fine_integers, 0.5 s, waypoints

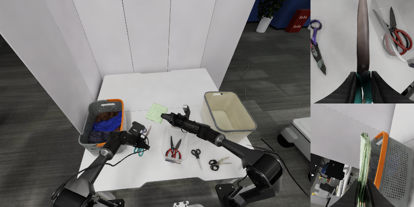R 375 5 334, 59 80 -13, 21 -30 -93, 6. L 289 135 221, 34 -39 -86, -62 -78 11, 18. Camera -94 70 936, 69 -3 -73, -7 -100 -3
37512,490,33388,-17371,2416,-7315,650,28932,13463,22147,26515,-8820,6639,1794

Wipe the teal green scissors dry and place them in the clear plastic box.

37685,362,32720,-17624,2535,-7304,0,29220,13414,22573,26447,-8726,6950,0
